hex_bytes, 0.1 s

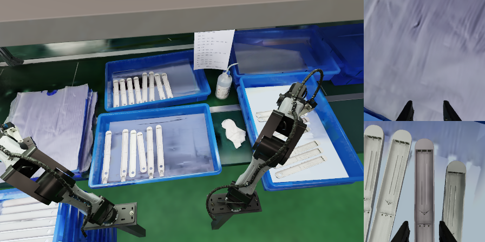R 474 815 516, 47 87 17, 34 0 -94, 36. L -633 774 370, -25 88 41, 84 -1 54, 36. Camera 939, -2 84 55, 100 2 0

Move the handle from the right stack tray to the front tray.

7EF7FF81C8008008009A5800800800800800800A07
